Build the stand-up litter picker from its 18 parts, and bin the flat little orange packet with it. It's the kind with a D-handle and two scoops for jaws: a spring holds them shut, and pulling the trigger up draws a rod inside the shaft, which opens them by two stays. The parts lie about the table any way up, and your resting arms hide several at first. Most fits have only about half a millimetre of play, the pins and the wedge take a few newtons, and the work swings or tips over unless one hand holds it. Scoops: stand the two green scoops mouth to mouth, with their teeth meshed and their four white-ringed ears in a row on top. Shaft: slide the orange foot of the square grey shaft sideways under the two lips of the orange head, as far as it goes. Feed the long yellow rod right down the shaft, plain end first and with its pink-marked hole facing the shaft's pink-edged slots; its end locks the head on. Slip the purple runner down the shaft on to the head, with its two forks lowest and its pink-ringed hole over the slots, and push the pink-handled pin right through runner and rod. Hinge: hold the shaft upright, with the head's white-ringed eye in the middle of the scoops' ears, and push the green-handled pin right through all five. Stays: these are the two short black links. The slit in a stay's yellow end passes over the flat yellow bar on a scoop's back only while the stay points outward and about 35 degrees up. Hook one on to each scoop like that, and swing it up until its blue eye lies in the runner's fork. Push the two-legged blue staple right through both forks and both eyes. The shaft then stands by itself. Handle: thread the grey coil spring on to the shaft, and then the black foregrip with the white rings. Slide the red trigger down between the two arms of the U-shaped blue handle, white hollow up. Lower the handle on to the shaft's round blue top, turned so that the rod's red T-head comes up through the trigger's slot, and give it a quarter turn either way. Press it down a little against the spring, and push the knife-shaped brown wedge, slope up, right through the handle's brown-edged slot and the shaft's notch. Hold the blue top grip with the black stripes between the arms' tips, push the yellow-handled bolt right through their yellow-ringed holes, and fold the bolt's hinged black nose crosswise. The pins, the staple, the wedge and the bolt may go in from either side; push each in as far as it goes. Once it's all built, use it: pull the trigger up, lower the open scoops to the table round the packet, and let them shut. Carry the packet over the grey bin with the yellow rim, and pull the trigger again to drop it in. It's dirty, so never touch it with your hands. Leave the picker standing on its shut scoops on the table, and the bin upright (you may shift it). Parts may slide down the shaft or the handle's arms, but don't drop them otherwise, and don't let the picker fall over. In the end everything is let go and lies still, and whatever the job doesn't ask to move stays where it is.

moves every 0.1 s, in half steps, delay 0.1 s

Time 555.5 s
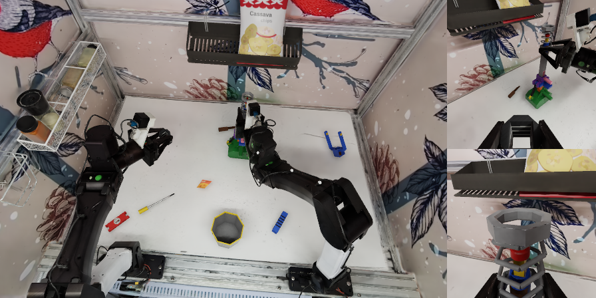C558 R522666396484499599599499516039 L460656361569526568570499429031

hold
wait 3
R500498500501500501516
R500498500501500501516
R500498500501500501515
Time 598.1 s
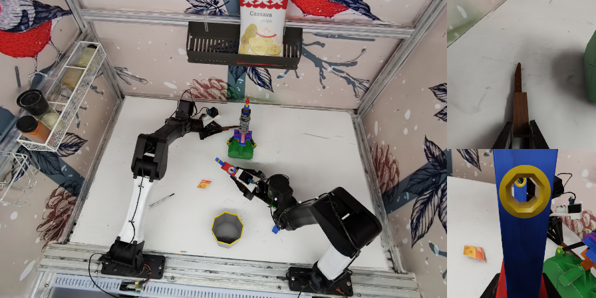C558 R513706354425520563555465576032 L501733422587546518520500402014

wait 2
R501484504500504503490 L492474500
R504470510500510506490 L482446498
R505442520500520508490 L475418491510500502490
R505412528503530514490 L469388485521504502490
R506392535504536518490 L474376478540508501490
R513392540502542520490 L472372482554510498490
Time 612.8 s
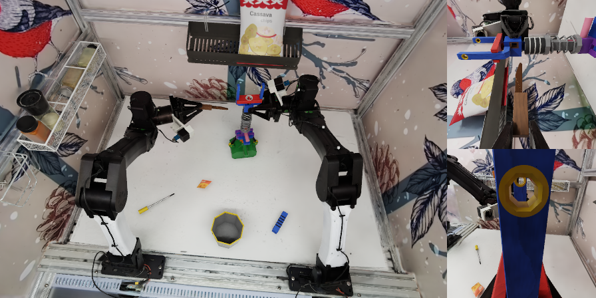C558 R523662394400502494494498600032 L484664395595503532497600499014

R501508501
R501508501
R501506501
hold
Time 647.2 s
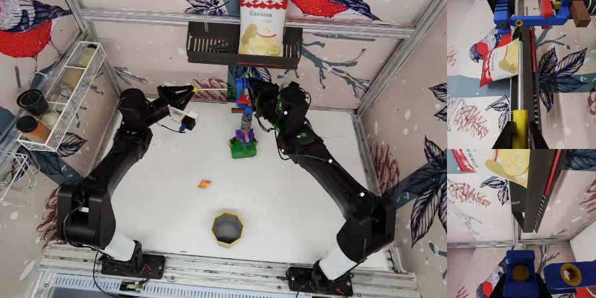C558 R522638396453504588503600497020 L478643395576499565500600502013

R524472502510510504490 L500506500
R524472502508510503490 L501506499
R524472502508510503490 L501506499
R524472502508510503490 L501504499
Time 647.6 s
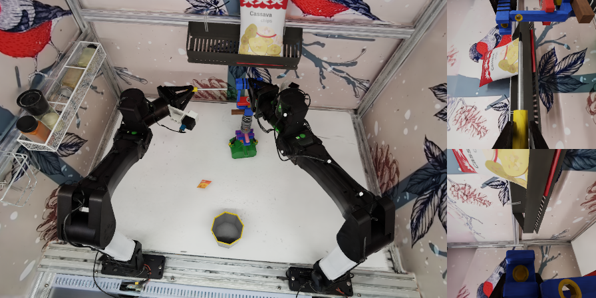C558 R522638396453503588502600498020 L478643395576499565500600502013

R524472502508510503490 L500504500
R523474500507508502490 L500504500
R518474499507506502490
R513476496507504502490
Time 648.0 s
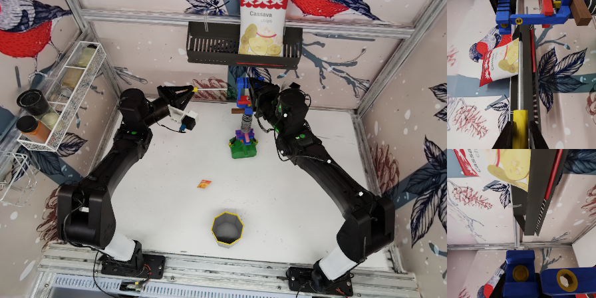C558 R523637396455502589502600499020 L478643395576499565500600501013

R509478495504502501490
R507480493
R504482493
R504488496
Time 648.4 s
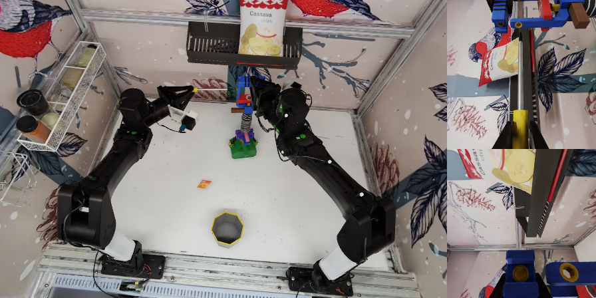C558 R524635396456500590501600500020 L478643395576499565500600501013

R501494499
hold
hold
hold
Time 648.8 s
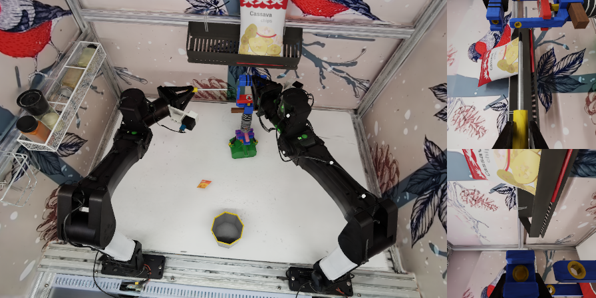C558 R524635396456500590501600501020 L478643395576500565500600500013

R494504500499496499490 L501496496499498499490
R492508500496492499490 L503494489496498499490
R492508500496492499490 L503494489
R493510501496494499490 L506492489
R492510500 L504486490
R492508500 L504486490
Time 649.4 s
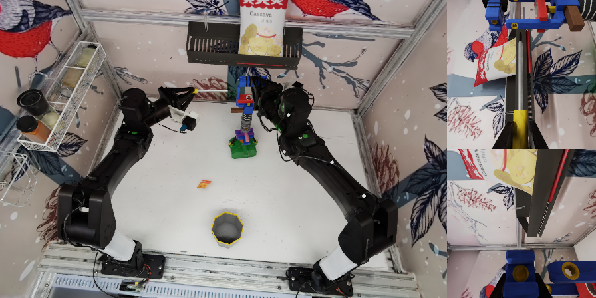C558 R525635396456501590501600499020 L479645395576502565500600497013

R492510500 L504482490
R492510500 L502482490
R492510500 L502482490
R492510500 L500482492
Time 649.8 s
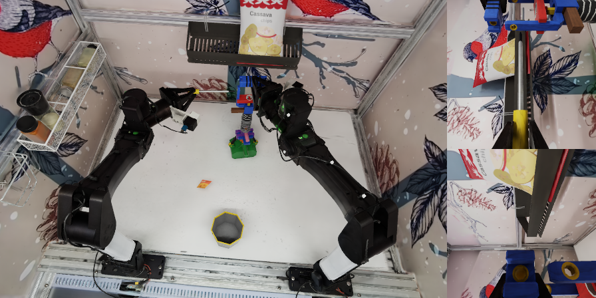C558 R524635396455501589501600499020 L479645395576502565500600497013

R492510500 L500482492
R493510501 L499482490
R496510501 L500484492
R496510501 L499488493
R497510503
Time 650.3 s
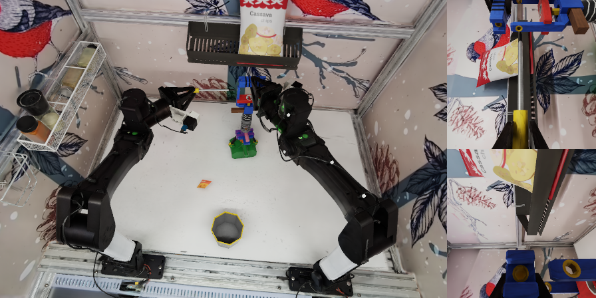C558 R524635395454501589501600500020 L479642393576500565501600499013

R497508503
R500508503 L501504501
R500508503 L501504501
R500508503 L500504500
R500508503 L500504500
R500508503 L500504500
R500508503 L500504500
R499506501
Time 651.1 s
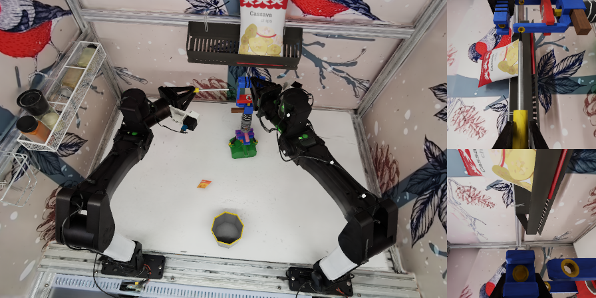C558 R524636395454501589501600499020 L479642393576500565501600499013

R500504503
hold
hold
hold
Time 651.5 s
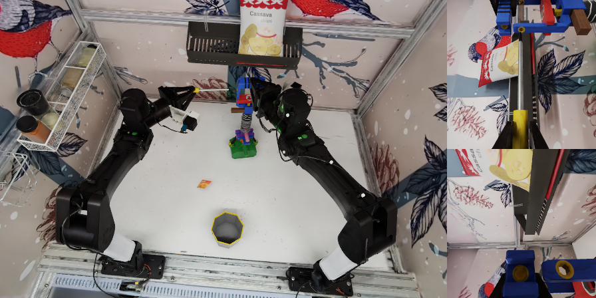C558 R524637396454502589502600498020 L479642393576500565501600499013

hold
hold
hold
hold
hold
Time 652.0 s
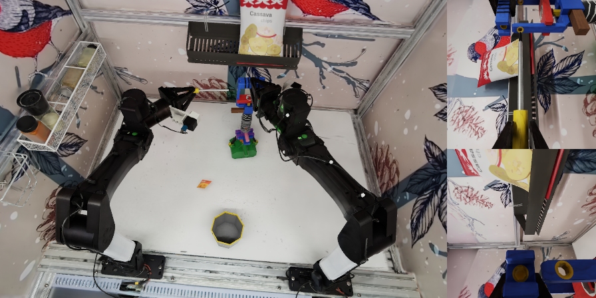C558 R524637396454502589501600499020 L479643393576500565501600499013

hold
R500502500
R500506500
R500510500
R500516500
R500518500
R500518500
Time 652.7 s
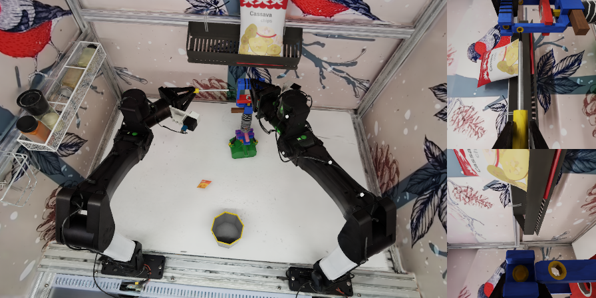C558 R524639396454502589501600499020 L479643393576500565501600499013

R501512499
R501512499
R501512499
R501510499
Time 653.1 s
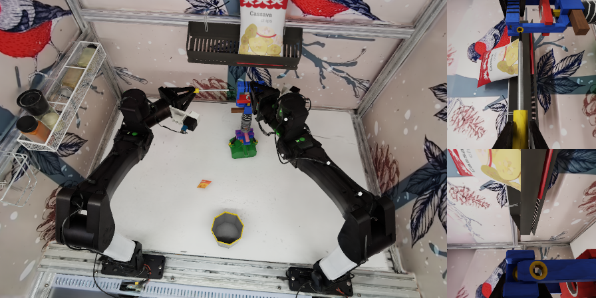C558 R524642396454502589502600498020 L479643393576500565501600499013

R500510500
R500508500
R500506500
R500506500
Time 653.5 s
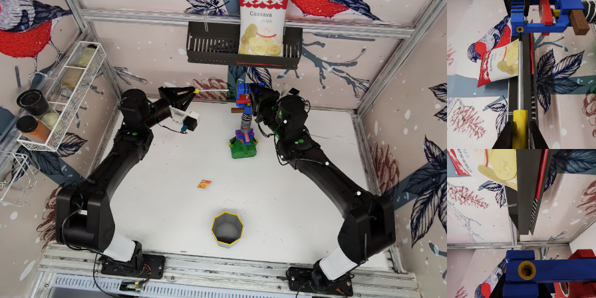C558 R524643396454502589501600499020 L479643393576500565501600499013

hold
hold
hold
hold
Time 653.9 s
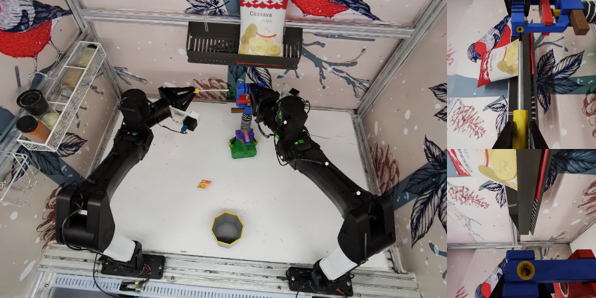C558 R524643396454501589501600499020 L479643393576500565501600499013

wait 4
L503498500500498500490
R500502500 L506496500499496501490
L508496500
L508496500
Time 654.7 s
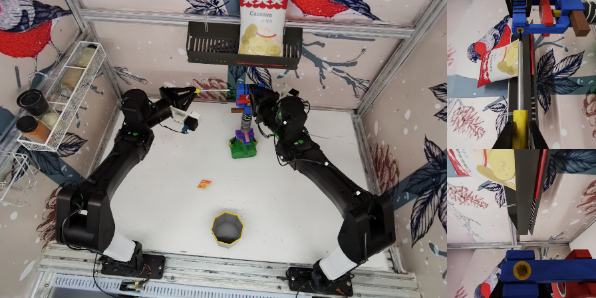C558 R524644396454502589501600499020 L481643393576501566501600498013

L507494502
L507494502
L507494502
L508494503
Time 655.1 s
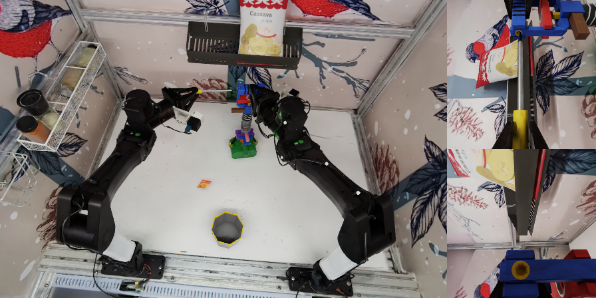C558 R524644396454502589501600499020 L482643393575501566501600498013

L507492502
L504494501
L504494501
L503494500
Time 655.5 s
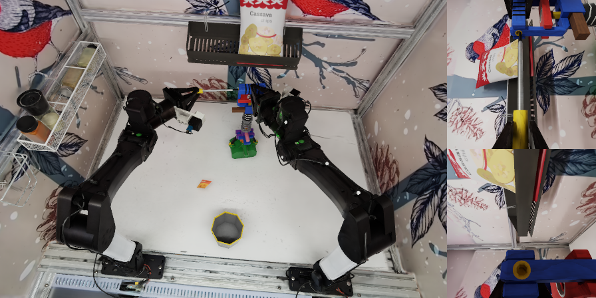C558 R525644396455502589501600499020 L482643393574501567501600498013

L503494500
L503494500
L503494500
L501496501
hold
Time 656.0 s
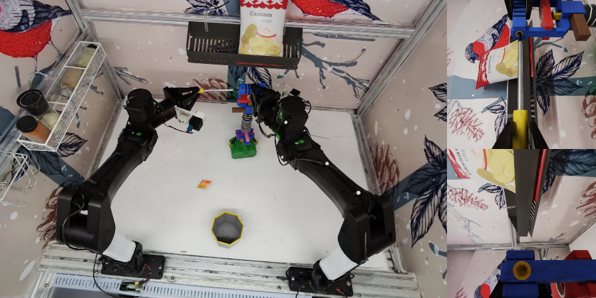C558 R525644396455502589501600499020 L483643393575502567500600497013

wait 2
L494496503
L491494505500500503490
L491494505
L494498506
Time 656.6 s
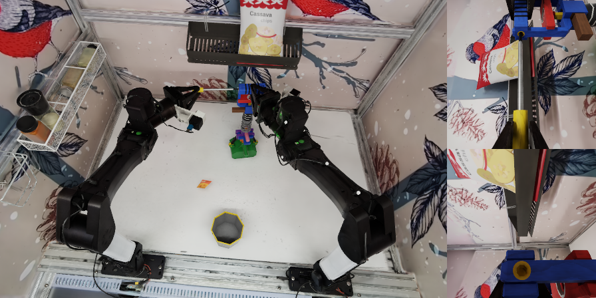C558 R525644396455502589501600499020 L483641393575502567499600498013

L499500504
L501502504
L504502504
L506502506
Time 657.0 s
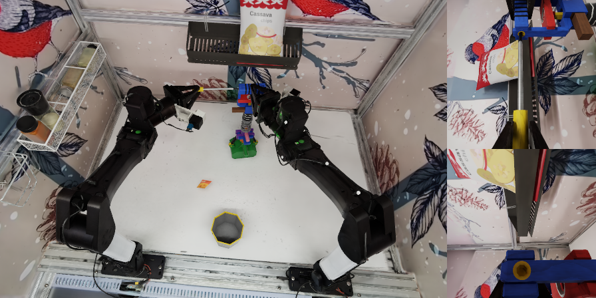C558 R525644396455502589501600499020 L483641393575503567498600498013

L506502506
L507502507
L508502506
L506502506
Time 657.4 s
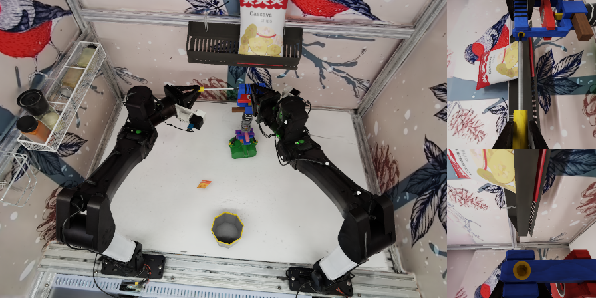C558 R525644396455502589501600499020 L483641393575503567498600497013

L503502506
L503502506
L503500506
L503502506
hold
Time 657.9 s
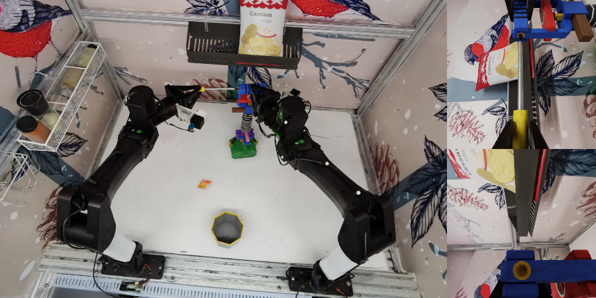C558 R525644396455502589501600499020 L484641394575503566498600497013

hold
hold
hold
L503502500500502497490
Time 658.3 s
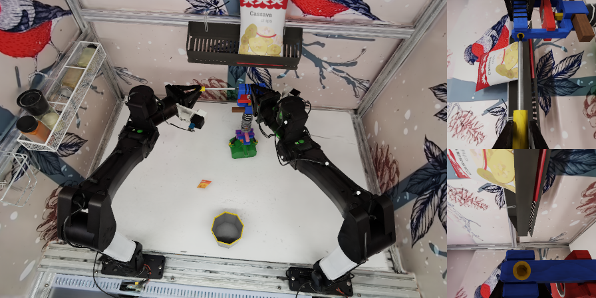C558 R525644396455502589501600499020 L484642394575503566498600498013

L506502500
L510502502
L514502500
L514500500
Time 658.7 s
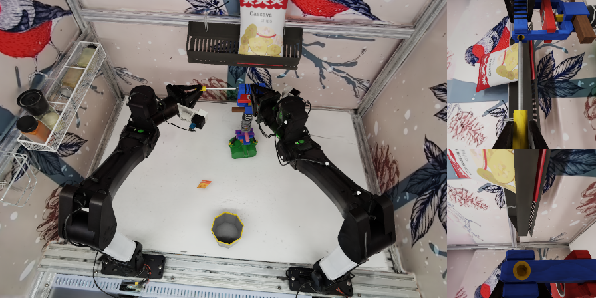C558 R524644396455502589501600499020 L486642394576502565499600498013

L514500500
R499500499 L513500502
L516500502
L518498502
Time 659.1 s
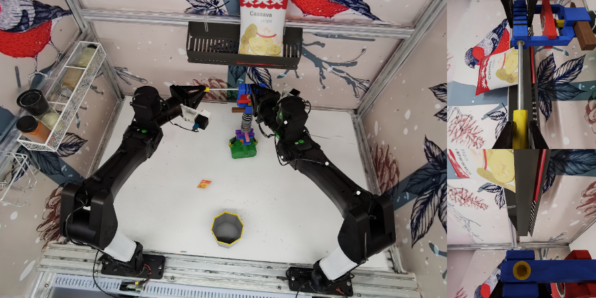C558 R524644396454502589501600499020 L488642394576502565499600498013

R497500500 L521498502
L523498503
L521498502
L517498503
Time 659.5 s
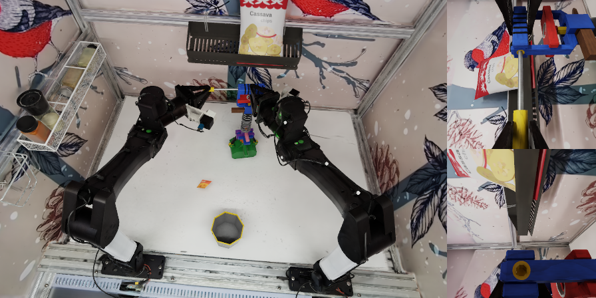C558 R524644396454502589501600499020 L492642394576502565499600498013

L516498502
L514498503
L516498502
L514498503
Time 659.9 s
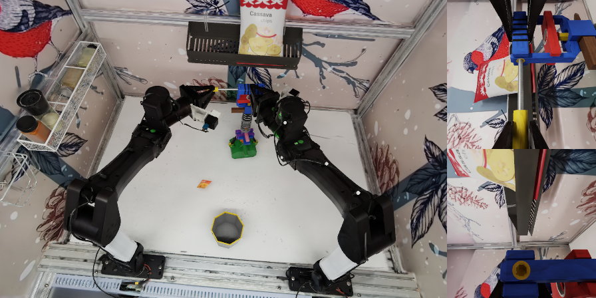C558 R524644396454502589501600499020 L495642394576502565499600498013

L508498503
L503498503
hold
hold
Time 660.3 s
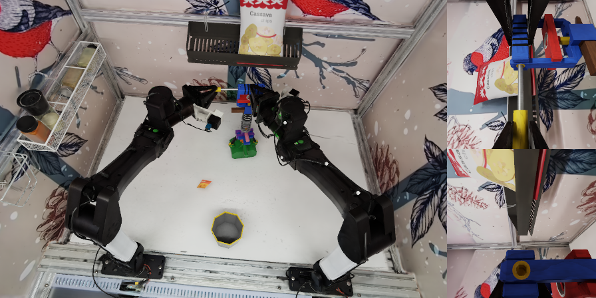C558 R524644396454502589501600499020 L496642394576502565499600498013

hold
L507498502
L514498500
L521498502
